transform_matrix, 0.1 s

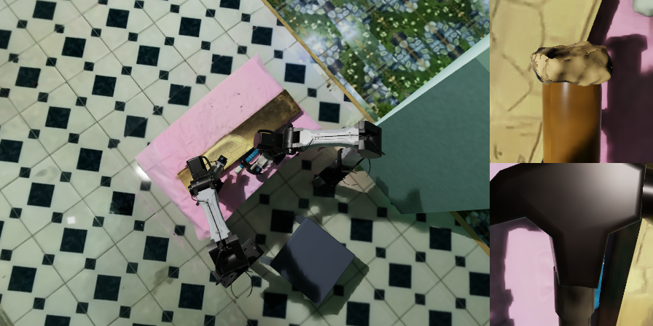R 245 -60 109, 21 24 -95, 96 12 24, 15. L 306 166 94, 11 -17 -98, -96 -28 -6, 24. Camera 77 201 1420, 15 -14 -98, -67 -74 0
right matrix: -0.169 0.963 0.208 0.245 0.963 0.117 0.241 -0.060 0.208 0.242 -0.948 0.109; gripper: 0.015
left matrix: 0.262 -0.958 0.114 0.306 -0.944 -0.279 -0.175 0.166 0.199 -0.061 -0.978 0.094; gripper: 0.024

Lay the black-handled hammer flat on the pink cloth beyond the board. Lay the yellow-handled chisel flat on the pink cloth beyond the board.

right matrix: -0.194 0.947 0.258 0.286 0.953 0.120 0.277 -0.057 0.231 0.299 -0.926 0.142; gripper: 0.000
left matrix: 0.242 -0.966 0.092 0.323 -0.949 -0.256 -0.185 0.168 0.203 -0.043 -0.978 0.102; gripper: 0.000
